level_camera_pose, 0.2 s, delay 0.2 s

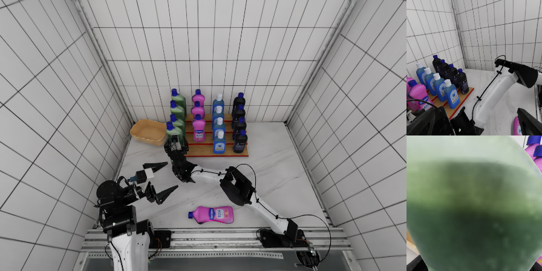R -155 709 571, -16 -1 99, 99 1 16, 78. L -127 544 267, 87 -3 49, 49 14 -86, 91. Camera 889, 0 76 64, 100 1 0
R461677393484499599599501516078 L468636317587497549549514414091

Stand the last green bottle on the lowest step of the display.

R462693402481502598598497519063 L468636317587497549549514414092
